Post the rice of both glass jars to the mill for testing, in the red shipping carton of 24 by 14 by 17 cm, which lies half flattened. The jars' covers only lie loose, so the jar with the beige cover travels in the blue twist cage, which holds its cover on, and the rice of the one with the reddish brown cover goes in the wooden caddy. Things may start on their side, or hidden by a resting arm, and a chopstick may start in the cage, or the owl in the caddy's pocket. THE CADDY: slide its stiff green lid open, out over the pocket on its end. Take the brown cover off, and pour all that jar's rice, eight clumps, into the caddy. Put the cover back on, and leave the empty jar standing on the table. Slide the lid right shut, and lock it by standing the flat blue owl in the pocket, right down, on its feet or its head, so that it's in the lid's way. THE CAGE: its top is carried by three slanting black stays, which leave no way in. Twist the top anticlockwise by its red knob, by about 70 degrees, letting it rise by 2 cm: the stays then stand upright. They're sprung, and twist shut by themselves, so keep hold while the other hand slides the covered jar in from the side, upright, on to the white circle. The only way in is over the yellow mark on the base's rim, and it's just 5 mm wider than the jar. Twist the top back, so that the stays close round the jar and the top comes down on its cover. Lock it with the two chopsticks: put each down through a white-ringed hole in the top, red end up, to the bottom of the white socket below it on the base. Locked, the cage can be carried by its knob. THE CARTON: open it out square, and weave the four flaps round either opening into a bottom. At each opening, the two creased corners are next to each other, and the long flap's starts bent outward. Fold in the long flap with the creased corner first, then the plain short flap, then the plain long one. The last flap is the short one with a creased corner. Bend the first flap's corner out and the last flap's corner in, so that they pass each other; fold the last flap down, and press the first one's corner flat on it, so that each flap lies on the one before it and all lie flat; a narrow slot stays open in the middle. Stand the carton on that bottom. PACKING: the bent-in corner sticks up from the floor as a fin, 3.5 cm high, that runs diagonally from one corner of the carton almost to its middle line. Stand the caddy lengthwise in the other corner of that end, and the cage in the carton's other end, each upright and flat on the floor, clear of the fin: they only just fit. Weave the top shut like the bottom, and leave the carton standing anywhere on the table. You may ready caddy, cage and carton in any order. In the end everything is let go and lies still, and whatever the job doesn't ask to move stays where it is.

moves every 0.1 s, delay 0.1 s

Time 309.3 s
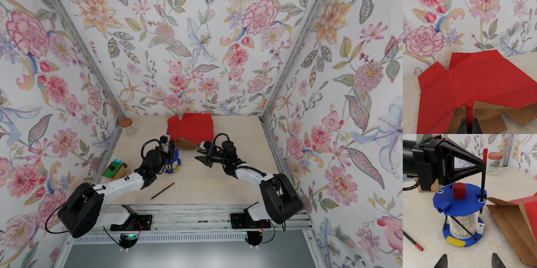C551 R492674354407523529530501595041 L460666372528512595596503471006

L492508507498470499500
L492508506499471499500
L491506505500475498500
L491505504500478498500
L492505504500484498500
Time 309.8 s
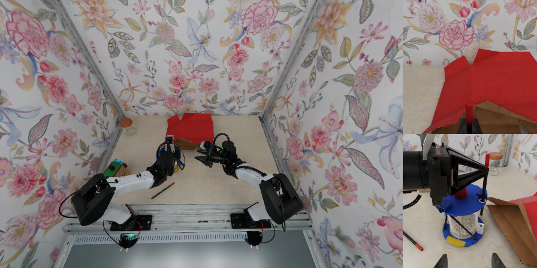C551 R492674354407523529530501595041 L460669373498513599600503502006

L493505503500487499500
L494505503500492500500
L496504503499494500500
L497503503499496500500
L497503503499496500500
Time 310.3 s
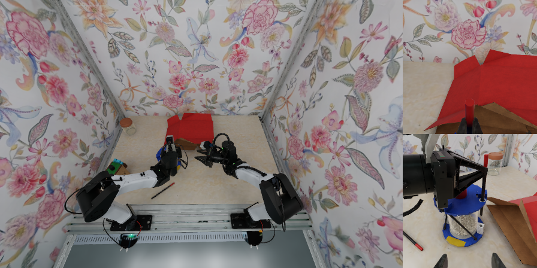C551 R492674354407523529530501595041 L459669373488512599599501511006

L498503503499497501500
L498503503499497501500
L498503503499497501500
L498503503499497501500
L498503503499497501500
L498503503499497502500
L499503503499497502500
L499504503
